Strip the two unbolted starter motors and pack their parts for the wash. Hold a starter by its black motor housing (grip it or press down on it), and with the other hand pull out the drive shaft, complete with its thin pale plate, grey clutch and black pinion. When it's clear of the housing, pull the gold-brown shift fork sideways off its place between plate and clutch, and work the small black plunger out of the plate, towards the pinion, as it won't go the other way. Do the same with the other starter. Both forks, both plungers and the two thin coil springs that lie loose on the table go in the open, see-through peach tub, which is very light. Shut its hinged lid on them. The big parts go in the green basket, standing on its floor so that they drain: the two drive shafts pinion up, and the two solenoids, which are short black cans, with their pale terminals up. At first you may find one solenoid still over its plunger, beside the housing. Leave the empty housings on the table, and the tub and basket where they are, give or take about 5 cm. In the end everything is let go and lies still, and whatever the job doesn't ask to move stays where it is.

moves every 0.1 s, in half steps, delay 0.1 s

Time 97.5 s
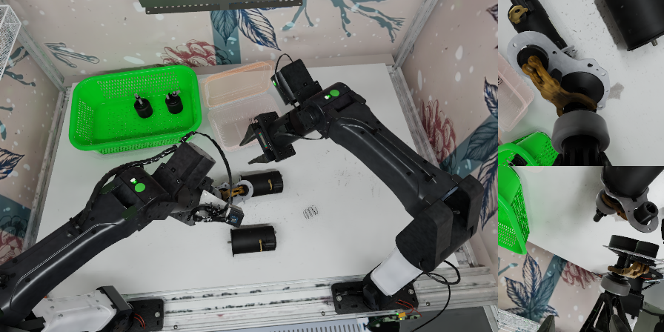C562 R495657338432573498541536416040 L471671318520591537459542419025

L496434594552474503490
L496434594552474503490
L495436590550476501490
L489446582546476503490
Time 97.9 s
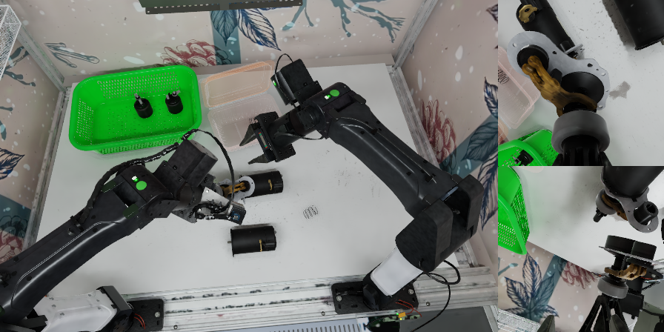C562 R495657339432573498541536416040 L473668321521589541460546421025

L484458567540478504490
L481466557534480506490
L481472549530482506490
L482476541526484508490
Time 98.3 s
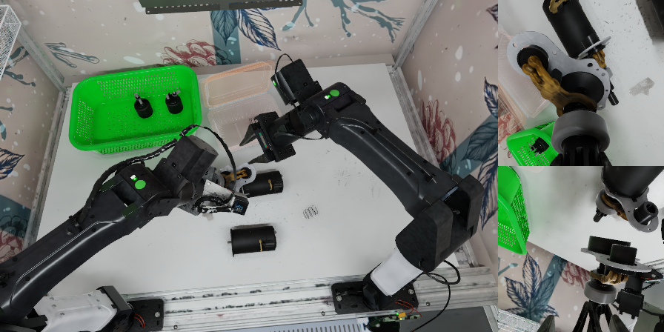C562 R495657339432573498541536416040 L473665326520585550464553424025

L480482533520486507490
L481488523516488507490
L483492515510492507490
L485496509508494506490
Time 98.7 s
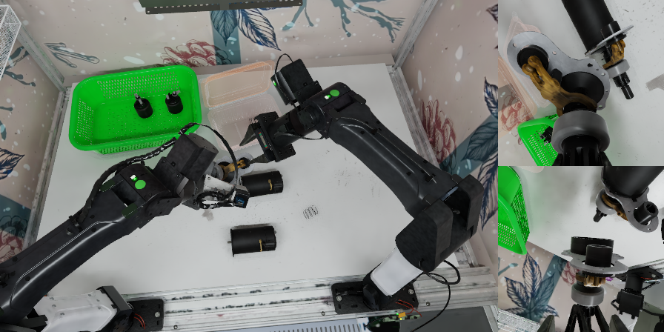C562 R495657339432573498541536416040 L472663329517581556466558426025

L490498505504496504490
L492500502
L496500500
hold
